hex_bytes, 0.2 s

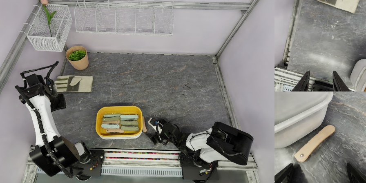R 107 922 258, -62 62 48, 60 -1 80, 93. L -377 744 319, -7 97 23, 96 0 29, 40. Camera 936, 2 88 48, 100 -2 0

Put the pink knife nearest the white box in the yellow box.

7C481E8437FA7AA7FF01880080080080080080093E
